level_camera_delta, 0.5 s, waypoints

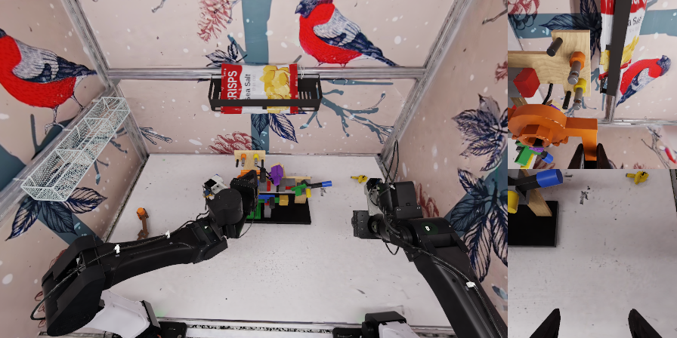R 294 589 360, 2 80 60, 100 0 -3, 56. L -13 510 472, 30 2 95, -1 -100 2, 10. Camera 802, -1 72 70, 100 2 0

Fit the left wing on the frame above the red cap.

R500500500500500500501 L497485501504500496490
